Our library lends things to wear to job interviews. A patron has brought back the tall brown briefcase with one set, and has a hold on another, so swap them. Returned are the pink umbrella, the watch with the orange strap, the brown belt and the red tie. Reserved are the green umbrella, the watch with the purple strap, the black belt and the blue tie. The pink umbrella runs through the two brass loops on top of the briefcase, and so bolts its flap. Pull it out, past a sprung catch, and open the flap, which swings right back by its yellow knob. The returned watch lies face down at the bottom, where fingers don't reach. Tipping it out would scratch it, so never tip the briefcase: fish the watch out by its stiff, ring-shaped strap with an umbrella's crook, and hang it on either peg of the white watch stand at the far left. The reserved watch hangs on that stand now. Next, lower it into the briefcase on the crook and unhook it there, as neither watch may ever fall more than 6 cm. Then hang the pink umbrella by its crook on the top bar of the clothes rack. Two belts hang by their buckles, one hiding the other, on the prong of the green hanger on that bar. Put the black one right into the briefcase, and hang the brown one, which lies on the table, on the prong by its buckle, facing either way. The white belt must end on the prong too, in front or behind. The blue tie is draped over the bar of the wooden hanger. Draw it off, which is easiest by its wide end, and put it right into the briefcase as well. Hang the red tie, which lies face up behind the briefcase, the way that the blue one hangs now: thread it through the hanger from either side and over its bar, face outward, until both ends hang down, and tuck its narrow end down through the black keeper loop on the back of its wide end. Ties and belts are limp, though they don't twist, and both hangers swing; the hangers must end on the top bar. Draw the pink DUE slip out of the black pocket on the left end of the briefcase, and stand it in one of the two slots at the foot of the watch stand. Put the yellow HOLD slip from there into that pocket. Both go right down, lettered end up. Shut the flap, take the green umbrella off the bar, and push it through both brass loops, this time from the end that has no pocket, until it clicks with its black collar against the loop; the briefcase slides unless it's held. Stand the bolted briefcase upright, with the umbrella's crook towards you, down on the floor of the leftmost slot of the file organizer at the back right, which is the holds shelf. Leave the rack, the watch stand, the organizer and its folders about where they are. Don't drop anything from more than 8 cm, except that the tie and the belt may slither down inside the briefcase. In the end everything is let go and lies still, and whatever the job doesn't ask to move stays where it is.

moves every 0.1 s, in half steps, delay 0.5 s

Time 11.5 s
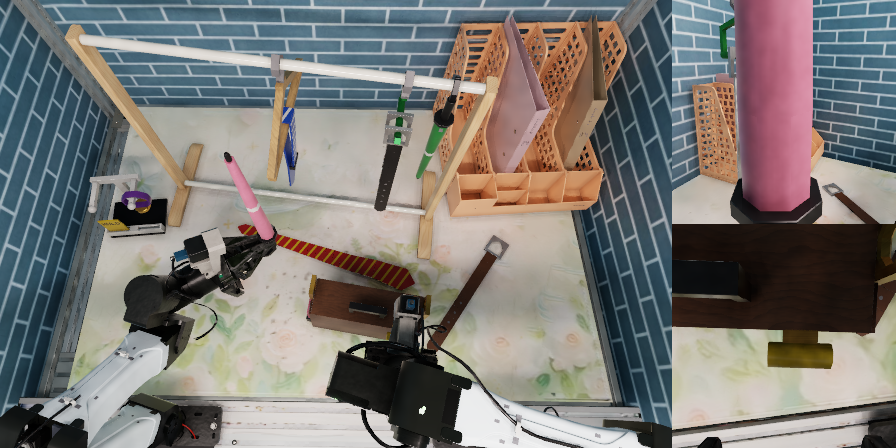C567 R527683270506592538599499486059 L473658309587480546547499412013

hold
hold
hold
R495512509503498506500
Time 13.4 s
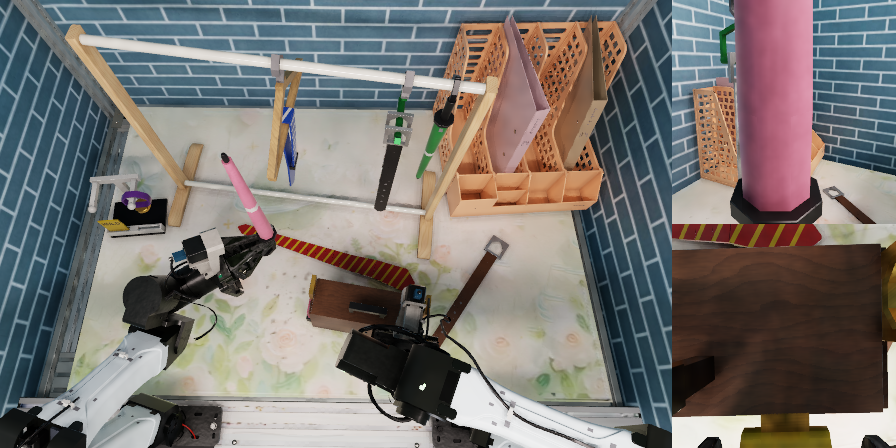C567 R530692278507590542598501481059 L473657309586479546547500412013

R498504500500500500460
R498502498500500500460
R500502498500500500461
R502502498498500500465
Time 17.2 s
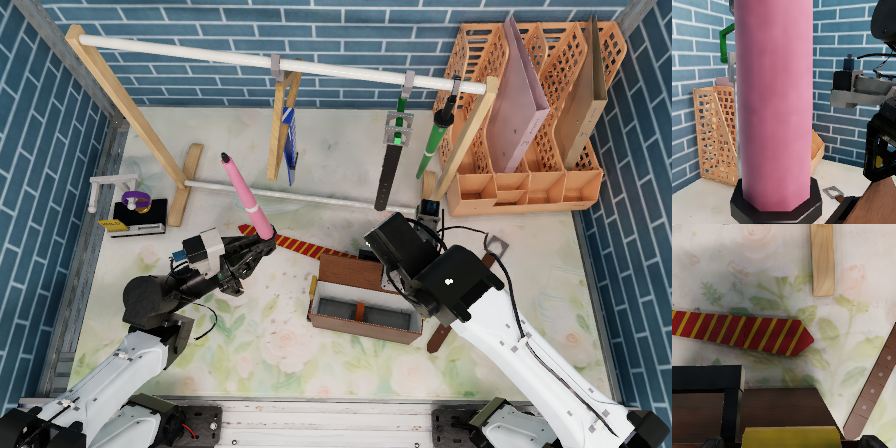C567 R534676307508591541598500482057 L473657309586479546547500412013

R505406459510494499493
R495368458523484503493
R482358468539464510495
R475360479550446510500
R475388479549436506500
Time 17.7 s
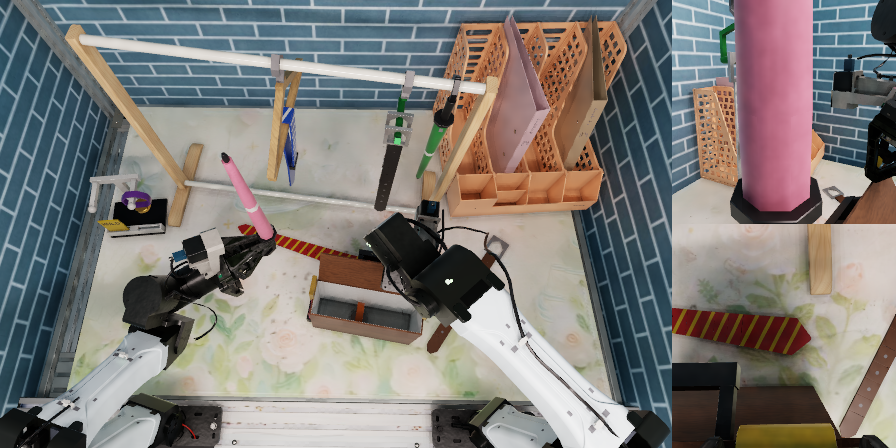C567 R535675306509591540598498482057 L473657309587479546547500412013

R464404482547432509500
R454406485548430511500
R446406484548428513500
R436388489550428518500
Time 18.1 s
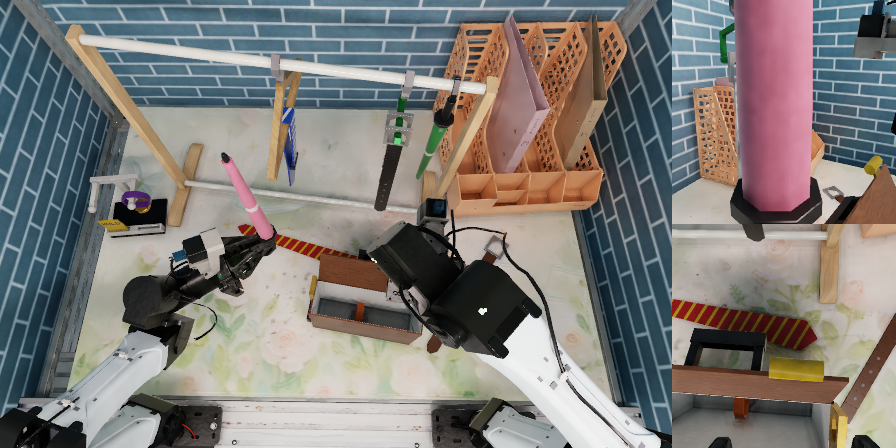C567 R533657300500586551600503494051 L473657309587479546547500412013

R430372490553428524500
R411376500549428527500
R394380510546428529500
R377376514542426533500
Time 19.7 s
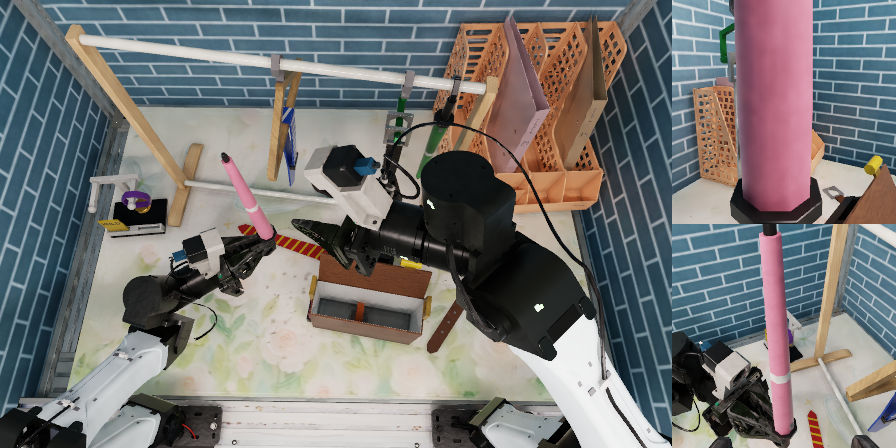C567 R490608304413531538540501592050 L473657309587479546547500412013

R490464497509494511500
R492472497507496509500
R494482499505496506500
R496492498
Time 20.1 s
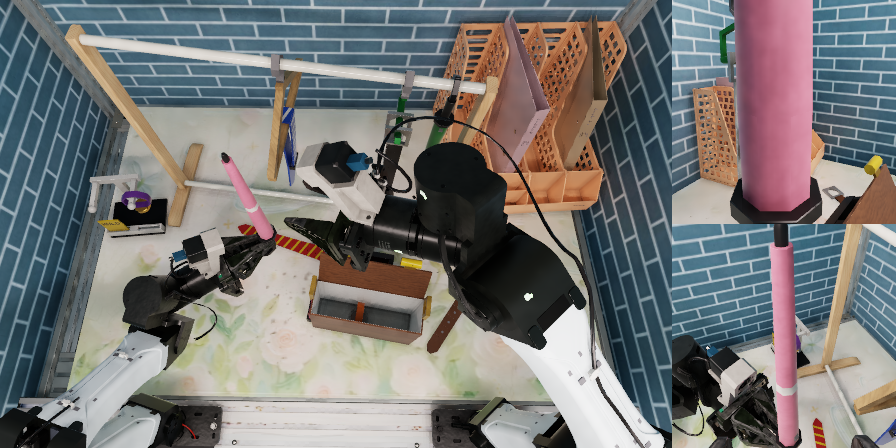C567 R488608304411530534536501593050 L473657309587479546547500412013

hold
hold
hold
hold
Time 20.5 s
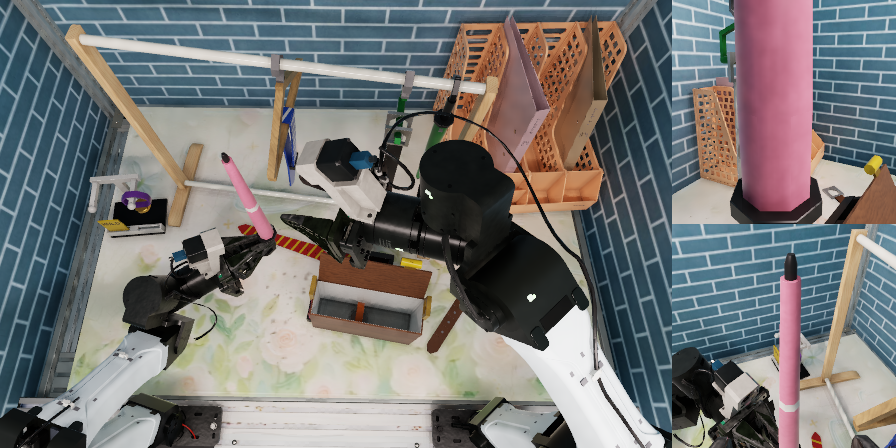C567 R487604304409525534534499594050 L473657309587479546547500412013

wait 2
R483504508498504500500
R468508516498506502500
R449514526498506502500
R435518532
R431518534498504502500
R431516532498502502500
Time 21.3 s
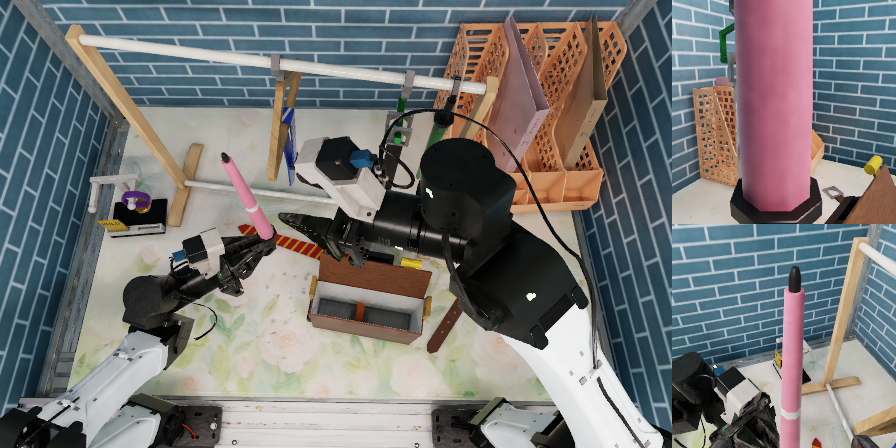C567 R487603304409524533533498594050 L473657309587479546547500412013

R448508524500500502500
R466500516502498502500
R485494508
R494492503
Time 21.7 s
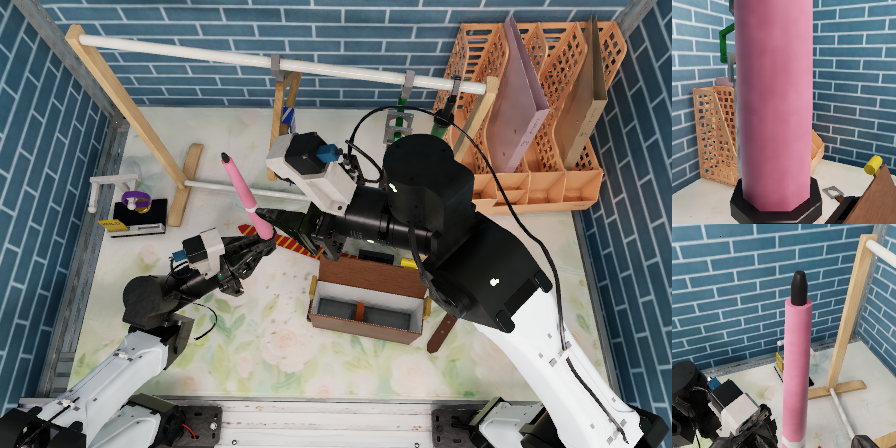C567 R478606307409525532533499594050 L473657309587479546547500412013

R498494500
R498496500
R498496500502500502460
R498496500502500502460
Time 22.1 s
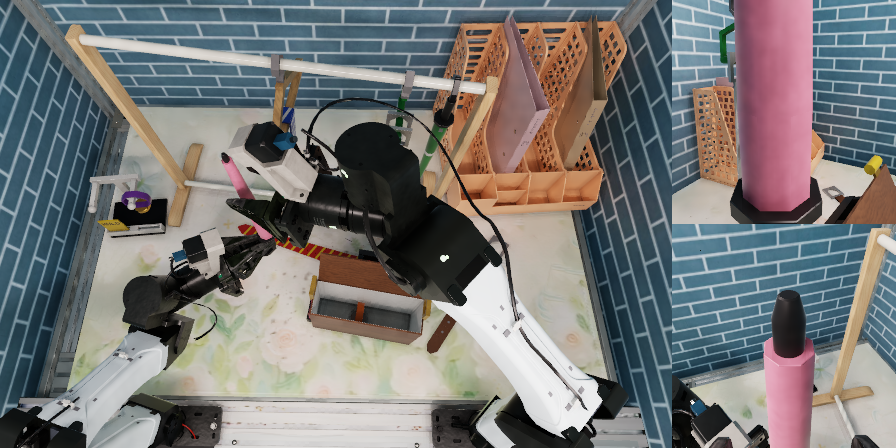C567 R470609311408526531532500595050 L473657309587479546547500412013

R498496500502500500470
R498498500502502500486
R500498500502502500487
R500498500502500500487
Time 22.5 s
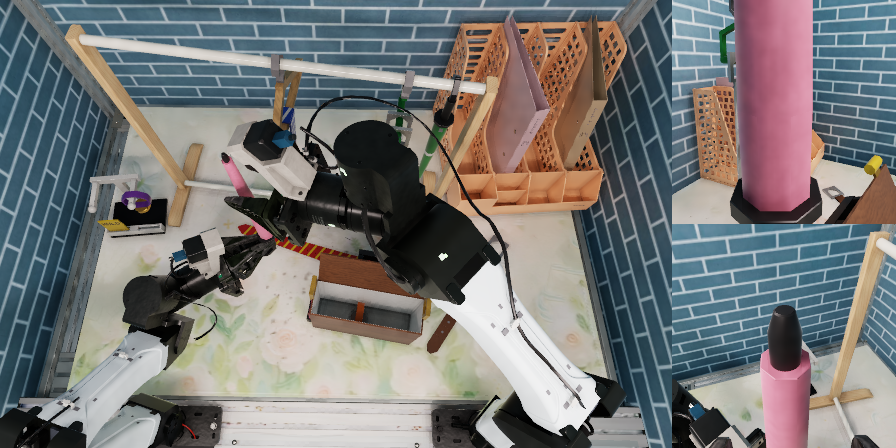C567 R470609311408525531532500595041 L473657309587479546547500412013

hold
hold
hold
hold
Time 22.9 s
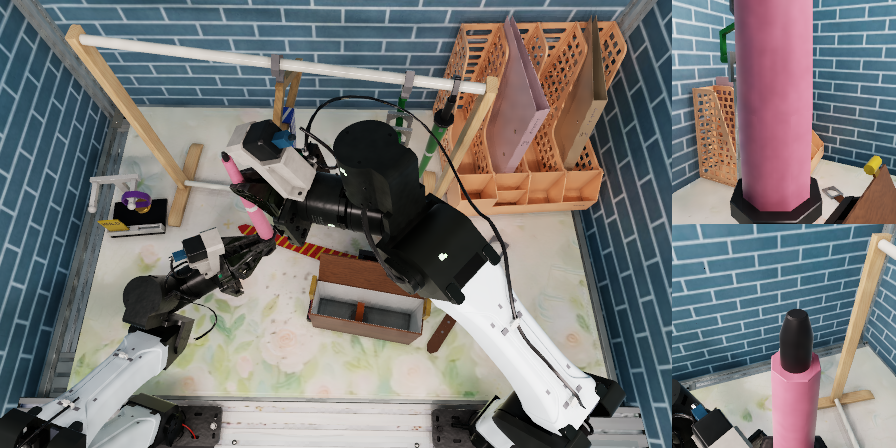C567 R469609311408525530531500595014 L473657309587479546547499412013

L500500500500500500532
L500500500500500500532
L500500500500500500523
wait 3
L486500481504504500500
L471500461506508497500
R520496498500510504490 L460510452504510500500
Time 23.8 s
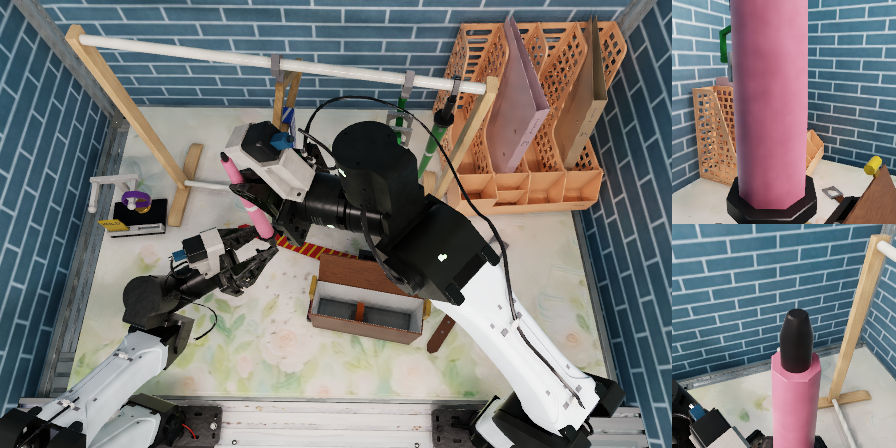C567 R469608311408525531532498595014 L473657309587479546547499412043

R542490493501520506490 L454520453500508502500
R582500481499536506490 L462550468482508516476
R619494468501550508490 L471580477465508528476
R644486455503556512490 L498594466455514547488
R650482453506558513490 L521608453449520564500
R650502457501560510490 L530598460448518574500
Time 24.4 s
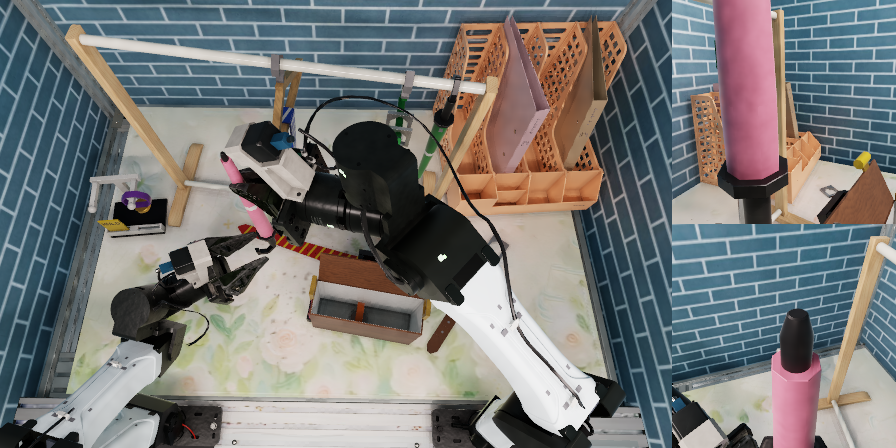C567 R470610311409525532533498594014 L469656305587477543545504411043

R649530461496560502490 L529596469447514585500
R643540464494558501490 L535584468452516588500
R639542464494556501490 L534568466460516589500
R613544465494544501490 L533550468468516574500
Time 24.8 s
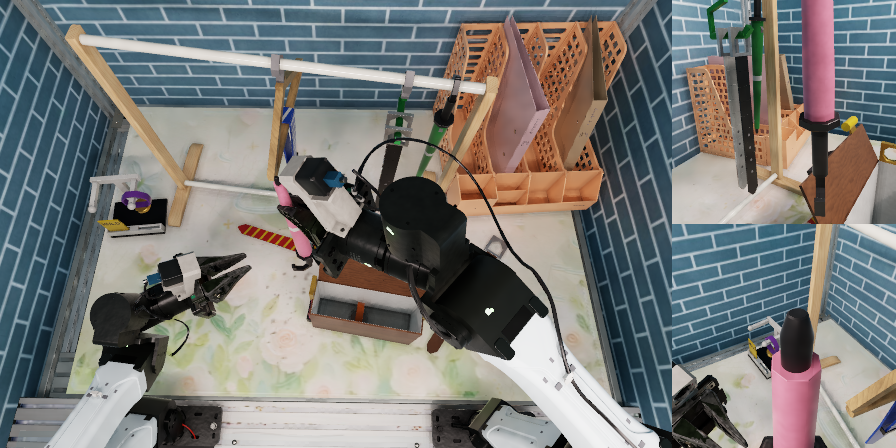C567 R490613304419525553555499584014 L464662300590494543543504410020

R591546469496534500490 L523542471476512555500
R556554483498522502490 L501548476480506535500
R530560497501516506490 L492538483484502520500
R509556505498510502490 L493524491489500511500
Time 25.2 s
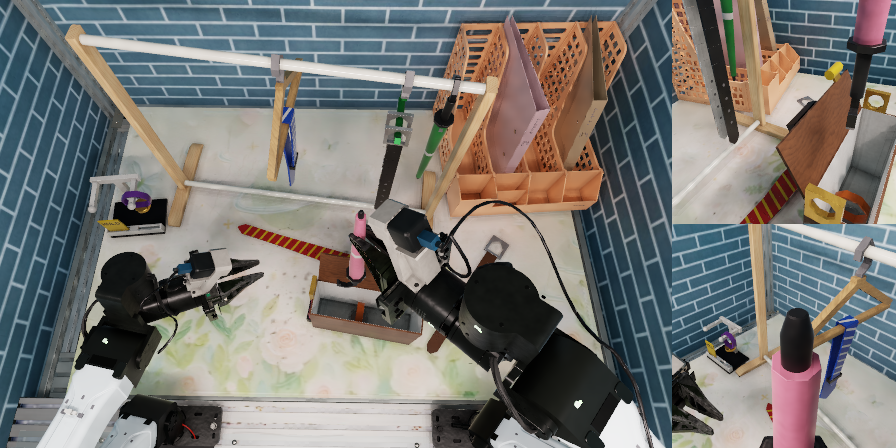C567 R509614296432522570572499569014 L470664298591521536536504407020

R497542508498506502490 L496512496493500507500
R499516506 L498508498494500505500
R500510504 L498504500
R502506502 L498504500
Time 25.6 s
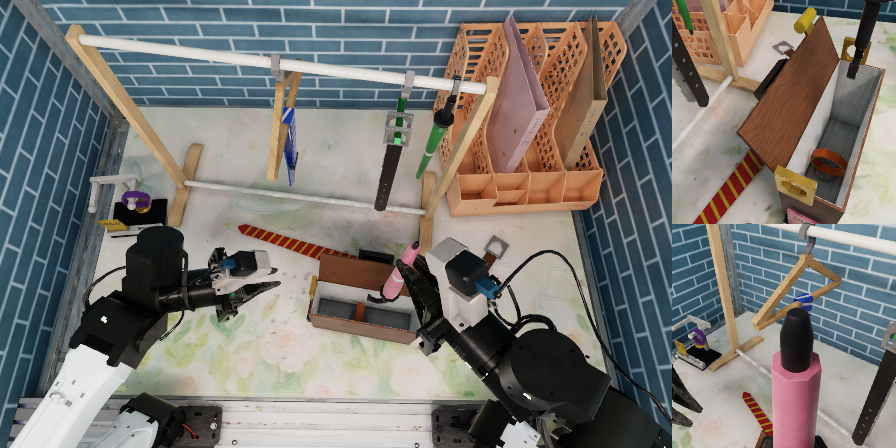C567 R521619290442520579581500559014 L476666295585545526527505404020

R504506502
R504508502
R504508500
R504506500
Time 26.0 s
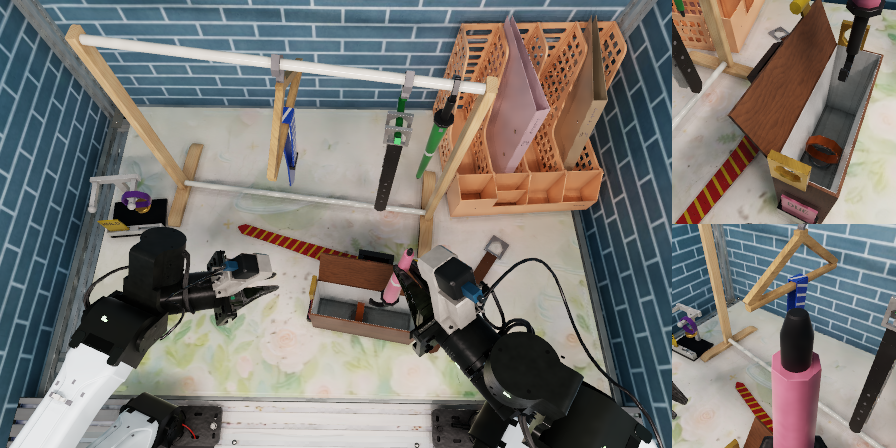C567 R521625291444522580582499557014 L475668294584548525527503404020

R504500500
R504498500
hold
hold
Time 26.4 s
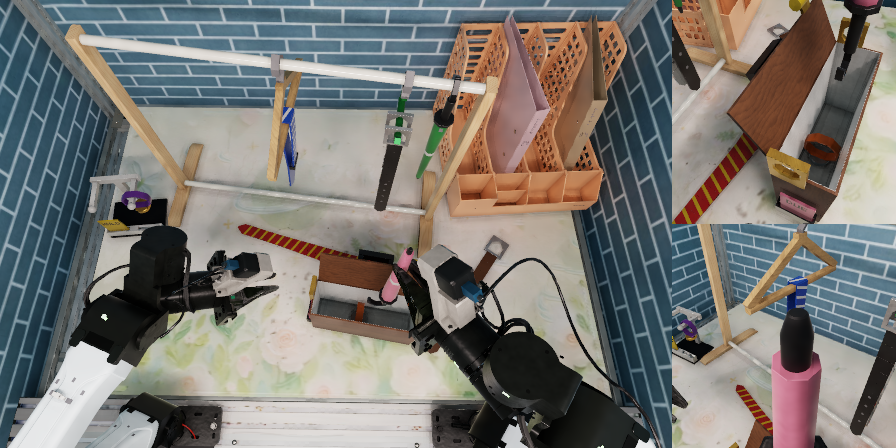C567 R521626292445522580582500557014 L475668294583550524527502404020

hold
hold
R502510500502500502490
R506518499503502506490
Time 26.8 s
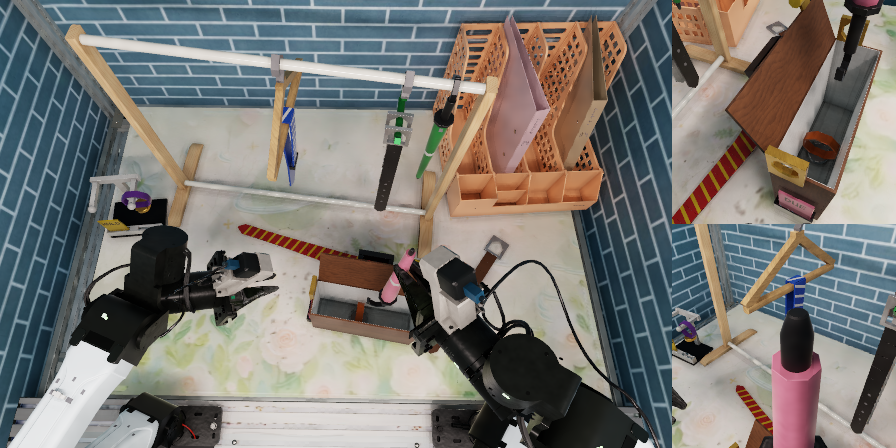C567 R521626291445521581583501556014 L475668294583550524527502404020

R506542497503502508490
R506554495505502507490
R502570498505500507490
R498574498505500506490
R496574500505500506490
R496574500503500506490
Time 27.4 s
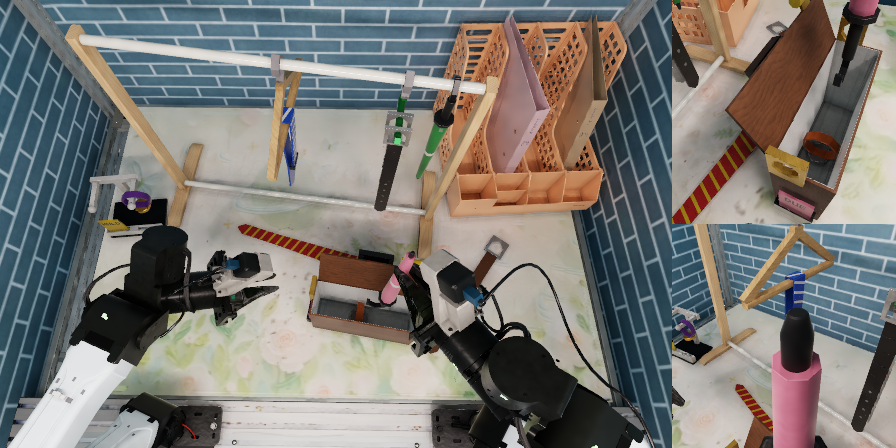C567 R522629291445520581583502556014 L475668294583550524527502404020

R496560500503498506490
R498546500
R496528500505498506490
R496520498503498506490
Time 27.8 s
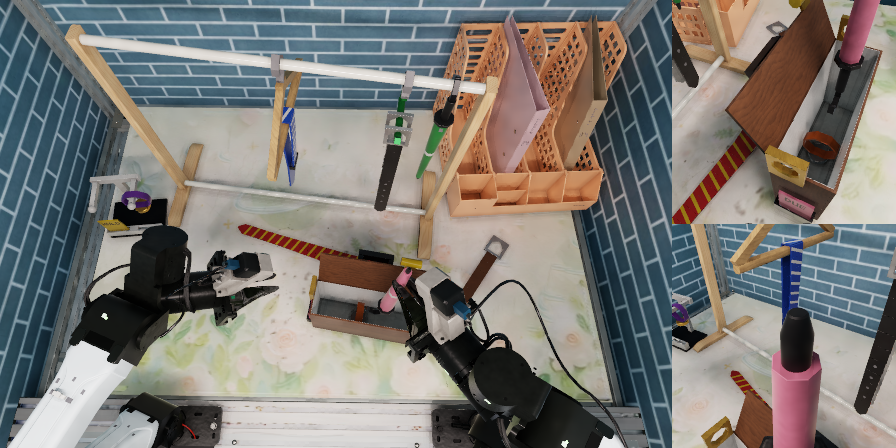C567 R523644291446520581583502555014 L475668294583550524527502404020

R483502506
R473488511502502504490
R463482512
R459486511
